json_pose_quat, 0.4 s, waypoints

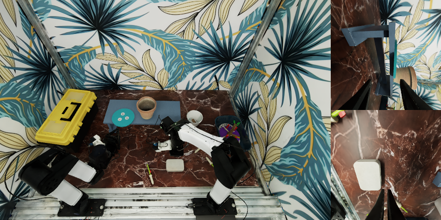R 239 -129 73, 0 0 -100, 100 0 0, 8. L 332 183 109, 97 -19 -16, 15 -6 99, 55. Camera -115 -56 882, 62 -2 -78, -1 -100 2
{"right": {"position": [0.239, -0.129, 0.073], "rotation": [0.000, -0.707, -0.707, 0.000], "gripper": 0.008}, "left": {"position": [0.332, 0.183, 0.109], "rotation": [0.494, 0.595, 0.474, 0.420], "gripper": 0.055}}

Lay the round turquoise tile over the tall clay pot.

{"left": {"position": [0.341, 0.183, 0.132], "rotation": [0.523, 0.564, 0.466, 0.438]}}
